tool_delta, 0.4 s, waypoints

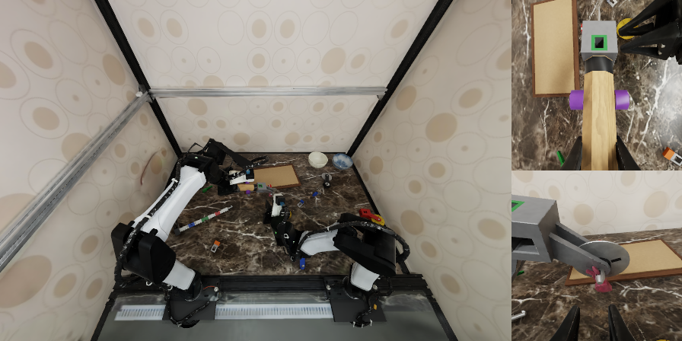R 66 675 367, -21 18 96, 97 18 18, 25. L -78 574 382, 43 87 23, 12 20 -97, 28. Camera 799, 0 77 63, 100 0 0

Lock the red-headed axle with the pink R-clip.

R502501489500500501499 L487522512497494488472
